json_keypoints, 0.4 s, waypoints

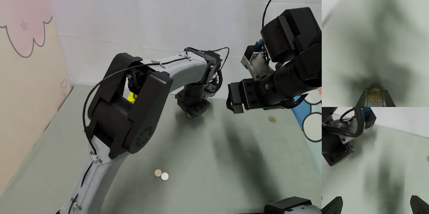R 264 -185 195, 36 3 -93, 8 -100 0, 88. L 350 -80 19, 4 -9 -100, -81 -59 2, 21. Camera 3 49 561, 57 -4 -82, -4 -100 1
{"right": {"points": [220.6, -188.2, 307.2, 259.3, -130.7, 195.3, 268.4, -238.3, 195.3]}, "left": {"points": [345.5, -69.7, 138.6, 333.4, -92.1, 19.6, 366.6, -67.9, 18.7]}}

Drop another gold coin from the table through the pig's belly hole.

{"right": {"points": [220.8, -187.3, 307.3, 259.3, -130.6, 194.9, 268.5, -238.7, 195.8]}, "left": {"points": [341.4, -45.6, 266.6, 351.2, -72.4, 149.0, 370.6, -48.5, 149.2]}}
